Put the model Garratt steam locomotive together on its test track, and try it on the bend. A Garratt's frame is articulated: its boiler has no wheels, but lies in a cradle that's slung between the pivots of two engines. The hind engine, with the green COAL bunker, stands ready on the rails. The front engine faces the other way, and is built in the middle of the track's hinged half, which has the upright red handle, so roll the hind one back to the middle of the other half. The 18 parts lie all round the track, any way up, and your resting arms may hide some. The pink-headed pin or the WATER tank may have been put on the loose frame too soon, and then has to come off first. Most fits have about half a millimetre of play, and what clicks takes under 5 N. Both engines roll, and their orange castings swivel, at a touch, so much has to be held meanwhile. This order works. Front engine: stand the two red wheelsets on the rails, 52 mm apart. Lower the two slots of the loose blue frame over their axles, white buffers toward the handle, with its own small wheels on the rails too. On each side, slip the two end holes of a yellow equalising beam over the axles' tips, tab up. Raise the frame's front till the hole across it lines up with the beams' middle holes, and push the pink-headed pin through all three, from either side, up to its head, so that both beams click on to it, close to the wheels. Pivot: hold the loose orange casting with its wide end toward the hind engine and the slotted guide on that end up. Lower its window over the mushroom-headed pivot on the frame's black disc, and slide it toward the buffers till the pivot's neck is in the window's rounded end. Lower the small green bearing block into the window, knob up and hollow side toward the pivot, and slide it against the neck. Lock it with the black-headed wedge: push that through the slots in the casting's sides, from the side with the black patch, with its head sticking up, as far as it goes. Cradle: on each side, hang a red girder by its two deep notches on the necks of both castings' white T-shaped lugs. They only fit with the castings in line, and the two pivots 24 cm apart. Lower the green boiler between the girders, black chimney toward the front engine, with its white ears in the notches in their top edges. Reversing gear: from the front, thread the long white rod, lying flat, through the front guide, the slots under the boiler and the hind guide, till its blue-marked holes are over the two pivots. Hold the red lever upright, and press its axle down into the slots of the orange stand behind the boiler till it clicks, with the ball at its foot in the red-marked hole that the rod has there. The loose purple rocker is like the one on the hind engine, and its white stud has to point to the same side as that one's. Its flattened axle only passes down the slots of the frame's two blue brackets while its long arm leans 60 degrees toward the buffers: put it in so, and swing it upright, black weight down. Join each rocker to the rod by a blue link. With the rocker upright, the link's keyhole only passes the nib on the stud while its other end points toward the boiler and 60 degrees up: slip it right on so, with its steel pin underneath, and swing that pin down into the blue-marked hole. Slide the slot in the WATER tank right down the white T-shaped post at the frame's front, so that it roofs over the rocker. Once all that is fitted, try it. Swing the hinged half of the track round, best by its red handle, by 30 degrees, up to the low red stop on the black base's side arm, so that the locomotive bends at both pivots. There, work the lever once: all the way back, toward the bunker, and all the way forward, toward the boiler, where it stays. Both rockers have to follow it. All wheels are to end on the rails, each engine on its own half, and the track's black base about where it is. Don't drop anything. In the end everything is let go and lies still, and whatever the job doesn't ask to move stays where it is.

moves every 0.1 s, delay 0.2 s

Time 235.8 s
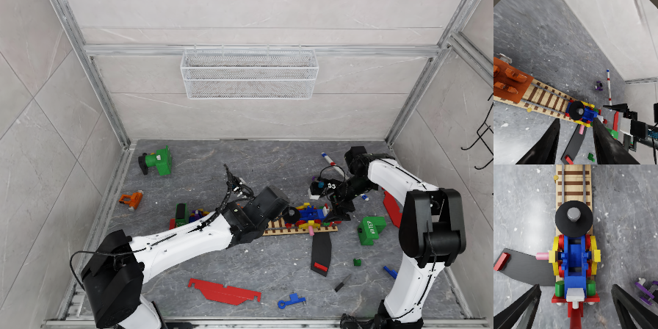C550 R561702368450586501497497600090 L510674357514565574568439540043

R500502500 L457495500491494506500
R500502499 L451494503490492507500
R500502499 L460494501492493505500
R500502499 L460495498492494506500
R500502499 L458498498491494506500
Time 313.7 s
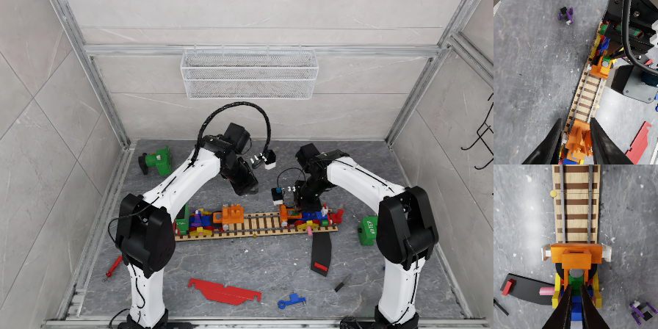C550 R540703366474597500495498600012 L504676375547586518541496409036

hold
R501500500500500500514
R500500500500500500509
R500500500500500500507
hold
hold
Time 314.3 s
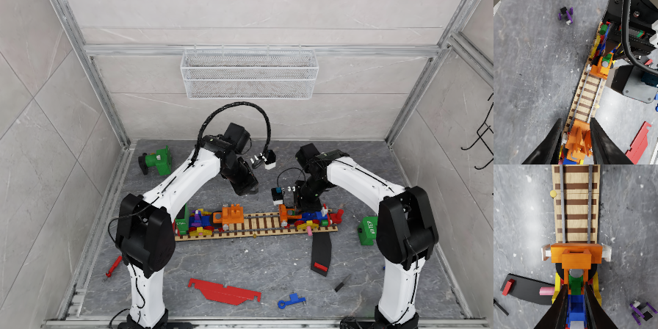C550 R540703366474597500495498600021 L504676375547586517541496409036

hold
R503499500500500502500
R506499501500500503500
R508499500500500505500
R510499500500499507500
R511500498500499508500
R509499496501498507500
R507497495501498507500
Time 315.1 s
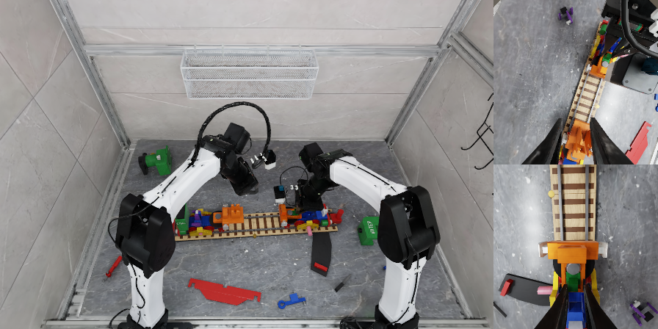C550 R542703367470595500497499600021 L504676375547586517541496409036

R506493496502498508500
R505493496502498506500
R504493496502498505500
R501494496502498503500
R501494495502498503500
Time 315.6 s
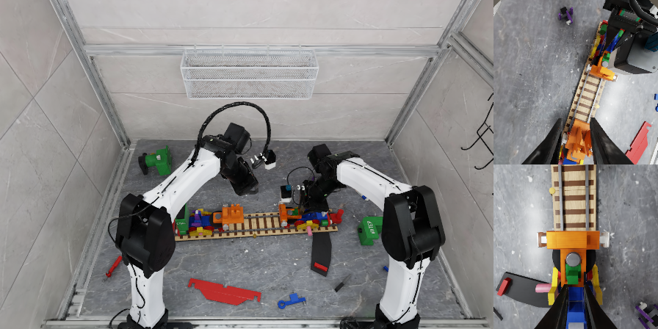C550 R544704367465594499497500600021 L504676375547586517541496409036

R502494495502499502500
R502494495502499502500
R502494497
R501496499
hold
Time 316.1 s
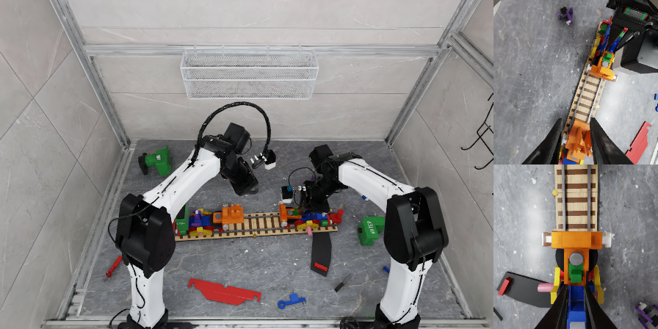C550 R544702366463593500495498600021 L504676375547586517541496409036

R500502499
hold
hold
R499502500500500500485
R498503501500500500485
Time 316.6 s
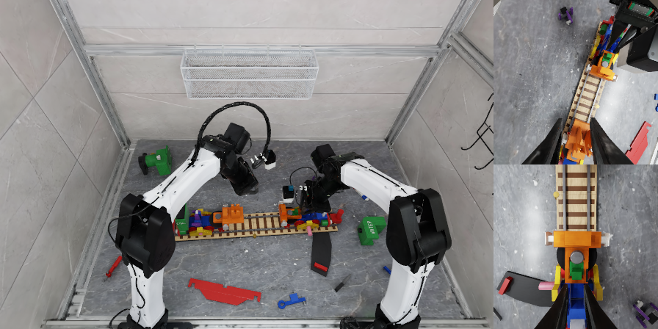C550 R544702366462593501495497600021 L504676375547586517541496409036

R497504501500500500494
R497504500
R495504499
R493504498
R492503499
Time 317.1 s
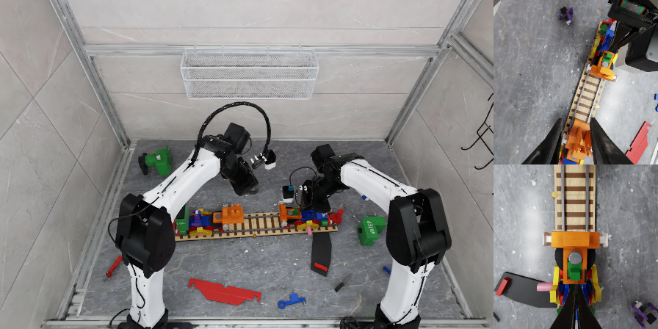C550 R544702366462593501495496600002 L504676375547586517541496409036

R491503498
R490503498
R491503498
R493503499
R495503499
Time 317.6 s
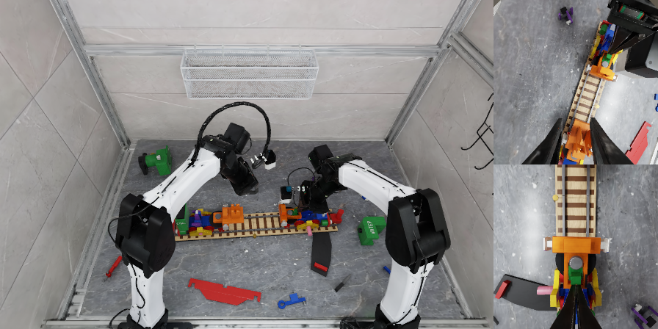C550 R542702366462592502494496600002 L504676375547586517541496409036

R496504500
R496504500
R496503500
R497503500
R497503500
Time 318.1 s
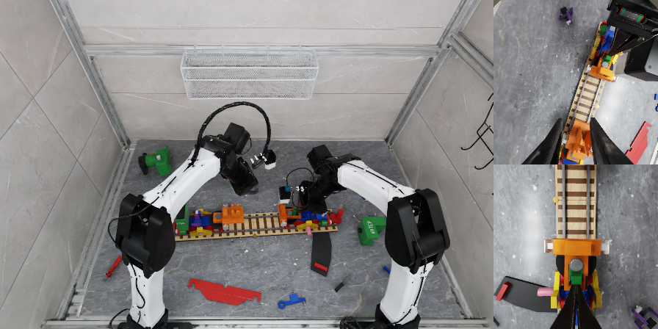C550 R541702366462592502495496600002 L504676375547586517541496409036

R498503500
R499503501
R500503501
R501503501
R501502501
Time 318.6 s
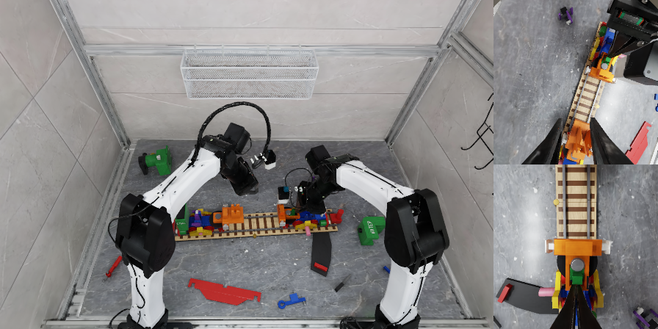C550 R540702365462592501495497600002 L504676375547586517541496409036

R501501502
hold
hold
R501499502
R501499502
R501499502
R501499502
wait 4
R502498500500499500526
R503497500500500500526
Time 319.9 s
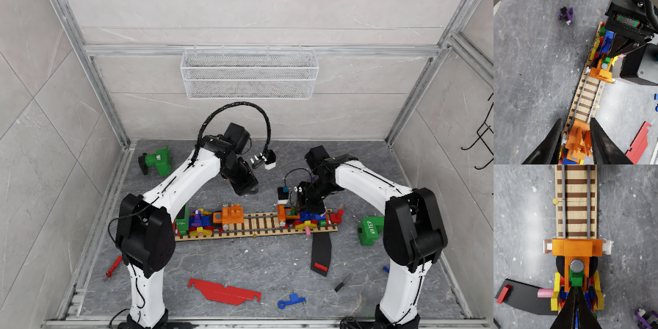C550 R540703366462593501495497600002 L504676375547586517541496409036

R505491500499500500514
R507486498
R509481497499499499500
R510480494
R513484481499495497500
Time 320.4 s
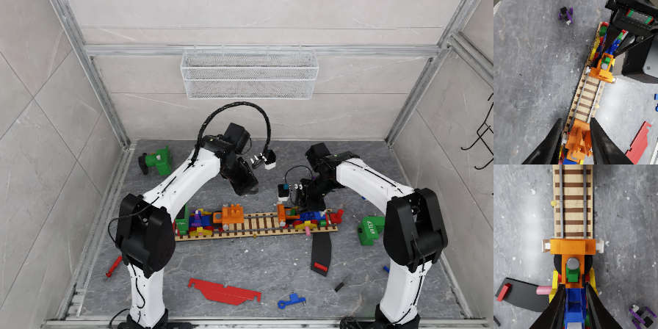C550 R541700368462592502496496600027 L504676375547586517541496409036

R516486471499493495500
R521493459501490493500
R523499451501488491500
R523505449501487491500
R523509453502486490500
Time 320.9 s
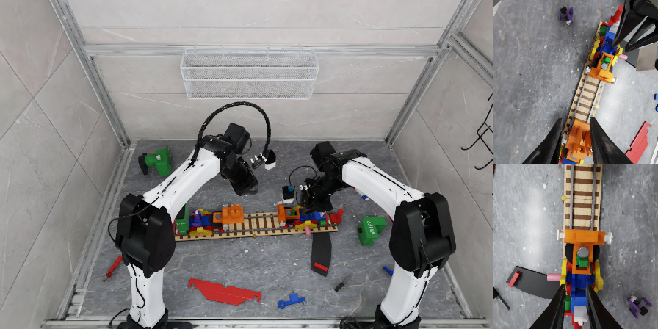C550 R546697360466594500489496599027 L504676375547586517541496409036

R522512453503485490500
R522512454504485490500
R516507468503489493500
R516507470504489493500
R517510467503488493500
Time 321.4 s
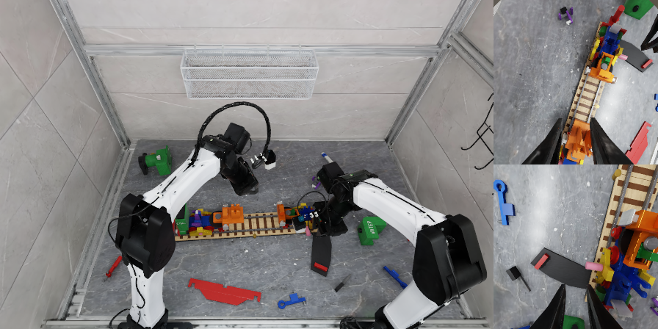C550 R554701343477597498473496596027 L504676375547586517541496409036

R521514455502486491500
R516509466502489493500
R516509468503489493500
R518511466503489492500
R518512465501490492500
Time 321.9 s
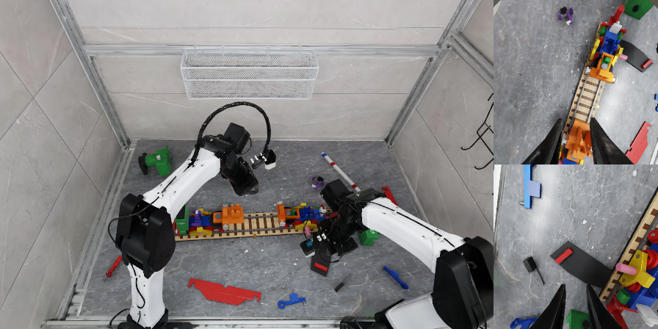C550 R559704332484599500461494592027 L504676375547586517541496409036

R518511466501490492500
R517510470501491493500
R518512469500491492500
R517510472500492493500
R515509476499493494500
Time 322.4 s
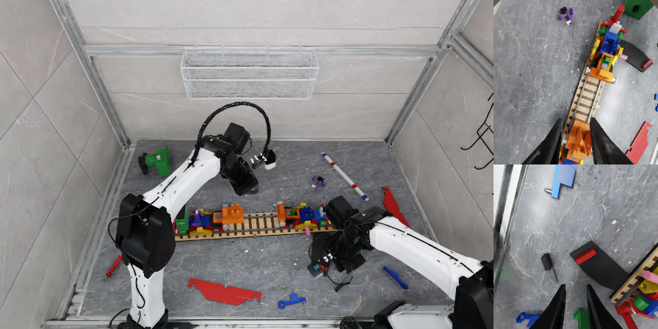C550 R564708321491600502450494586027 L504676375547586517541496409036

R514508479499495494500
R512508480498495495500
R512508480498496495500
R513508480497496495500
R513508480498496495500
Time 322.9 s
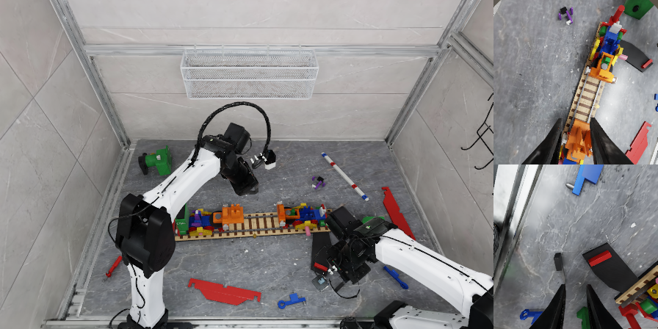C550 R566709317494600504445494583027 L504676375547586517541496409036

R513507480497496495500
R512507481497496495500
R511506484497497496500
R510506486497498496500
R510506486497498496500
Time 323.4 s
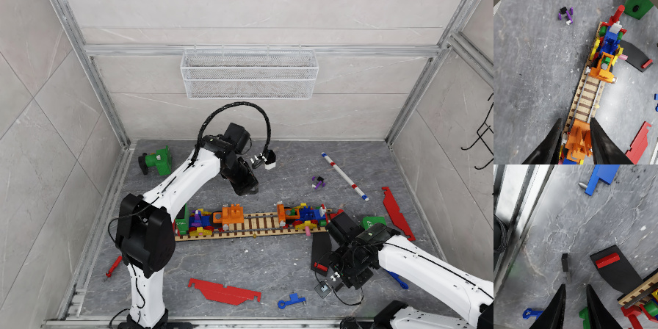C550 R568710315496600505443494582027 L504676375547586517541496409036

R509506487497498496500
R509506487496499496500
R508504490497499497500
R505502494
R503501496
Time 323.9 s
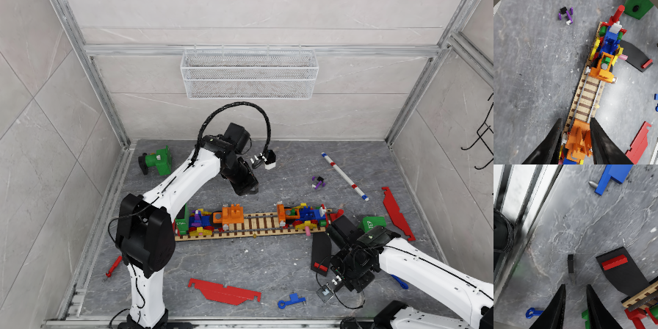C550 R569711312499600503442497581027 L504676375547586517541496409036

hold
hold
hold
hold
hold
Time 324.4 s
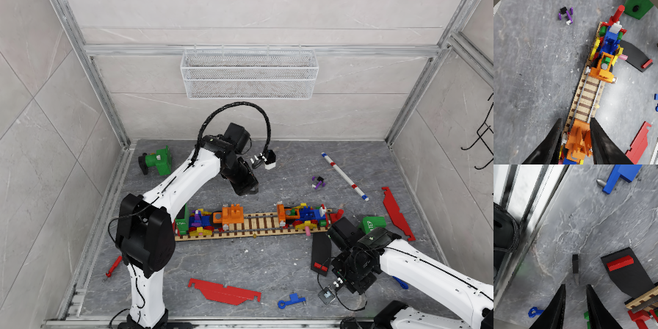C550 R570711312499600503441497581027 L504676375547586517541496409036

R499503502501500500500
R498506504502499501500
R498513504502498500500
R498518505502498500500
R497515506502498500500
R496514507503499501500
R495512508503500502500
R496512507502500502500
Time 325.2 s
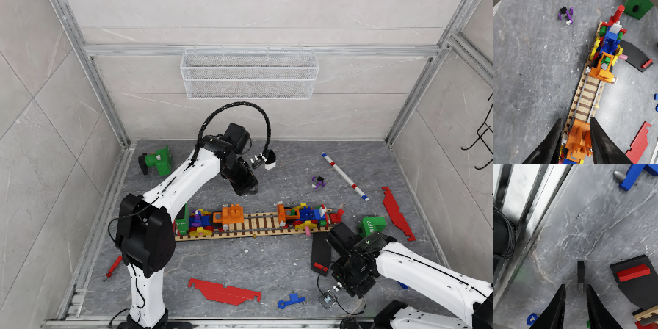C550 R571716311501600502440499580027 L504676375547586517541496409036

R497511506
R496510505
R497510504
R497508504
R497506503501501501500
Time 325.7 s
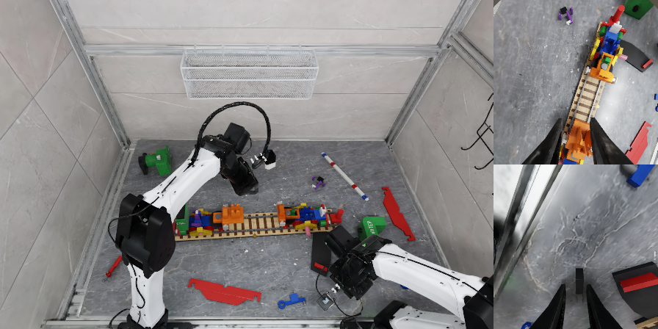C550 R571721311501600502439499579027 L504676375547586517541496409036

R498504502500501500500
R498503502
R499502502
R498502502
R498501503
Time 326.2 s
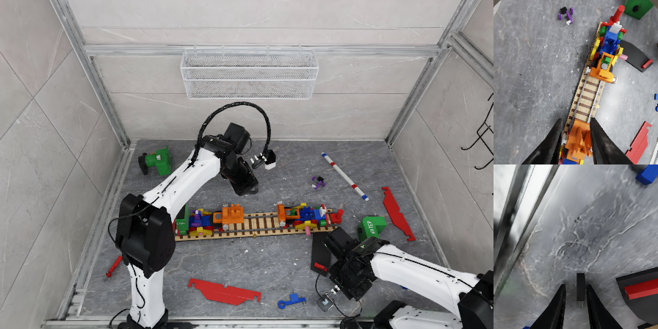C550 R571722310501600502439499579027 L504676375547586517541496409036

R498501503
R498501502
R498501502
R499500502
hold
R500500501500500501480
R500500500500500501480
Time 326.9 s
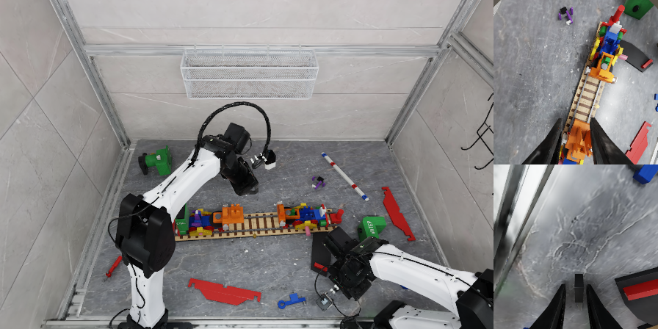C550 R571722311501600502440499580027 L504676375547586517541496409036

R500500500500500500490
hold
hold
hold
R500498500 L502502498502498499500
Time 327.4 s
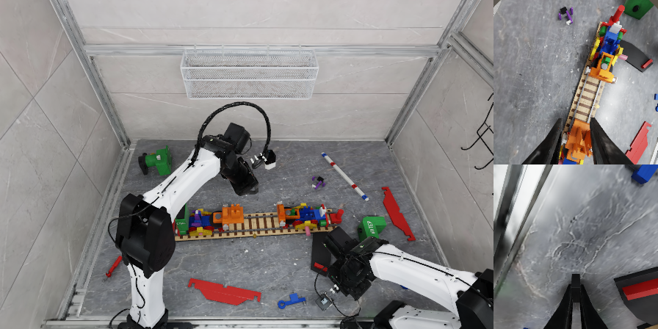C550 R571722311501600502440498580010 L504676375547586517541496409036

R500496500 L504503497503496498500
R500492500 L506505495506492497500
R499488500 L509500495509489495500
R499484501 L514496495513486493500
R498482503 L515493499515484492500
R498482504 L514493504515483491500
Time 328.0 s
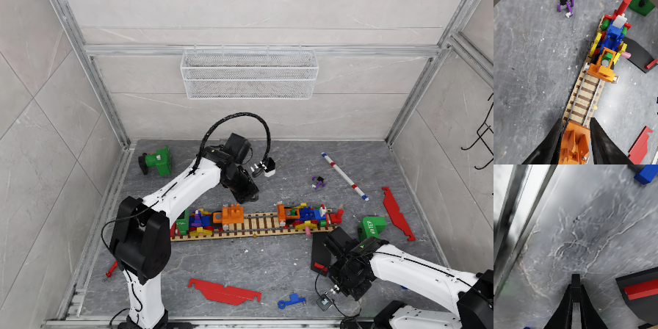C550 R571721310501600502440499580009 L504682370547586522547497412036

R498486502 L510491509512487493500
R498488502 L508490511511488493500
R498489502 L508490510511489494500
R498488503 L508493504511489494500
R498488504 L507491503509491495500
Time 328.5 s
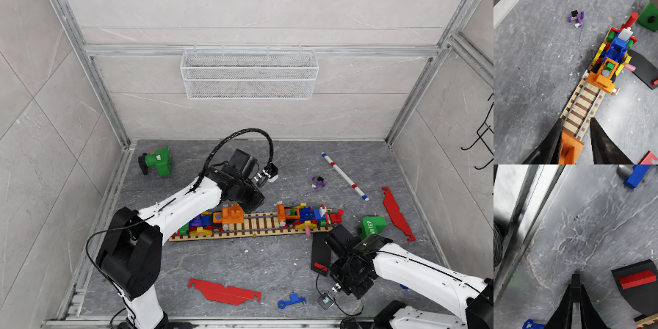C550 R571719310501600501440500580010 L507684368547581537559503419036

R498489504 L507490504510490494500
R498491504 L506489505510490494500
R497492504 L505490504509492495500
R497492504 L504489506507494496500
R497492504 L503487508506496496500
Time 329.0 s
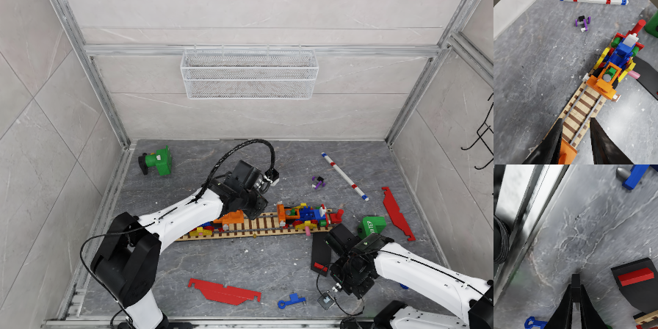C550 R571718310501600501440500580010 L510686366545577545565505424036

R498493504 L502488506506497497500
R499496502 L501489505505497497500
L501489505505497497500
L501491503504498498500
L502494502503499498500
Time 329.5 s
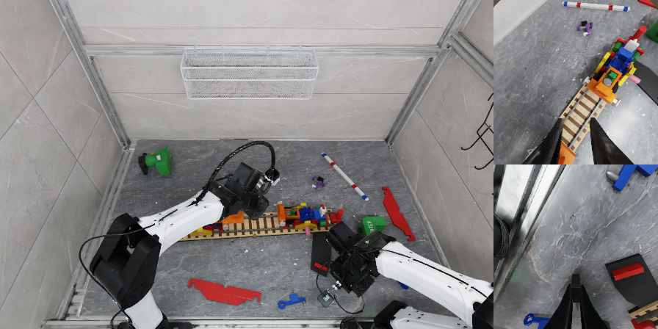C550 R571716311500600503440498580010 L510685367546575548568506427036

L501498500
hold
hold
hold
hold
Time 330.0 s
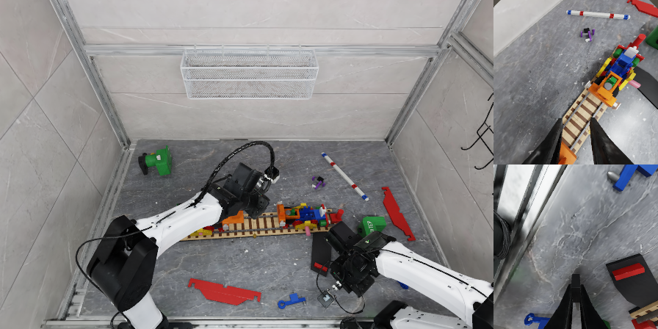C550 R571715311500600503440498580010 L510683367546573551568507427036

R504499504500501501500 L502502498501498499500
R508498508500502501500 L504503497502496499500
R517495517500505500500 L507507493506491496500
R524492523500506500500 L510508492509486494500
R527491528500507500500 L511509492511481492500
R527491530500508500500 L512504497513478490500
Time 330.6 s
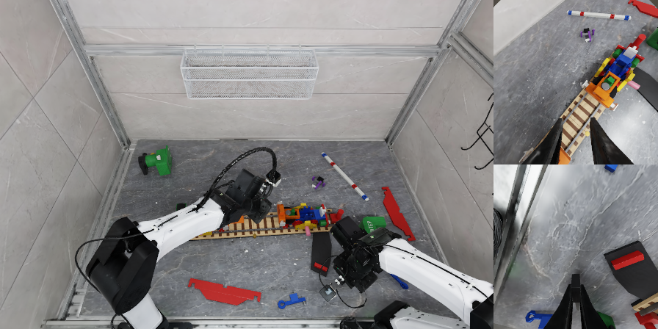C550 R575714317500600504447497585010 L512687363544570555572509431036

R518495520499503500500 L507498505512481491500
R515496521499506500500 L506498506513480491500
R515495524499509500500 L507502504513478490500
R516494531499514500500 L509509498514476490500
R515493535500517501500 L510516495513475491500
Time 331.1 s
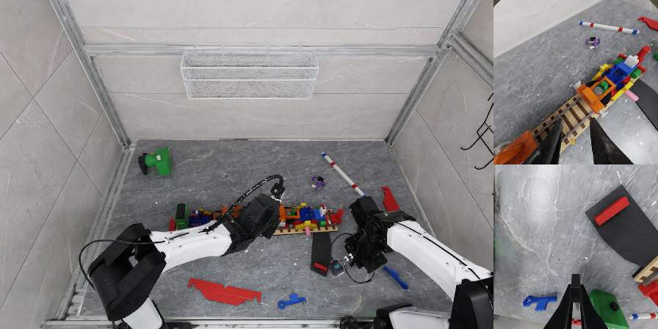C550 R583710328500600504460497591010 L517689358538557573585510448036

R511494532499518501500 L507519497513473492500
R510495530499520501500 L504517498514472491500
R507496526499519501500 L503515497515471491500
R505497522499519501500 L503513497515471490500
R504498521499520502500 L504510497516472490500
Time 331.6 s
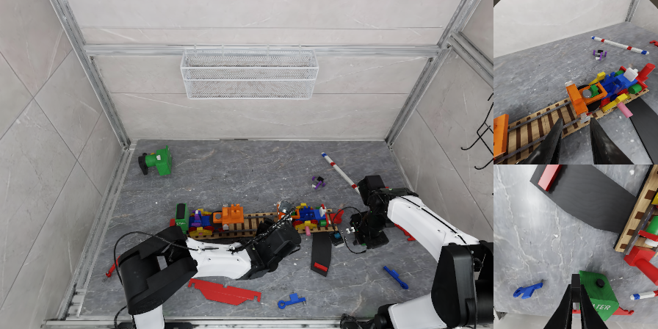C550 R588706344501600506481494598010 L525696351523542588596507472036

R503498523498521502500 L505506497516473490500
R502498525498522502500 L501504499513477492500
R500498526499523502500 L498505500511481495500
R498498523499523502500 L492506502507486500500
R497499522498523502500 L490509502504491504500
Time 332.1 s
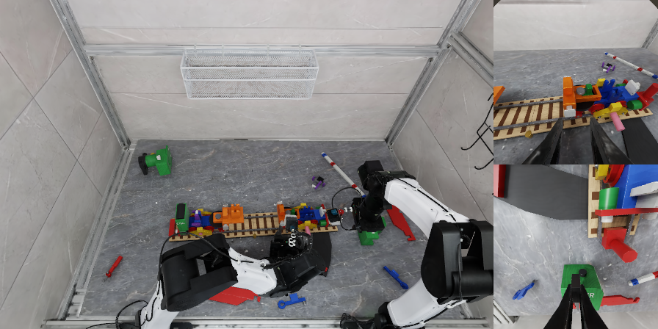C550 R588704355502600506505494600010 L531699348505526597600494497036

R495499522498523502500 L491510502502494507500
R493500522498523502500 L493511501501496508500
R492501521498524503500 L494511501500497509500
R490501520498524503500 L495512501500497509500
R488501520498523503500 L496510501500498508500
